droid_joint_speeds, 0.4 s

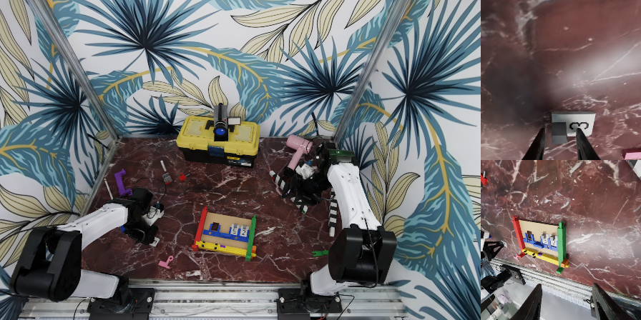R joints -5 88 82 -83 -29 5, 273 -245 204, 4 49 -87, -16 -86 -49, 48. L joints -9 82 39 -47 0 13, 199 270 21, -2 0 -100, -39 -92 1, 30. Camera -109 -63 898, 62 -1 -79, 0 -100 2

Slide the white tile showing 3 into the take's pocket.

[0.00, 0.00, 0.00, 0.00, 0.00, 0.00, 0.47, -0.01, 0.00, -0.01, 0.01, 0.00, -0.01, 0.68]
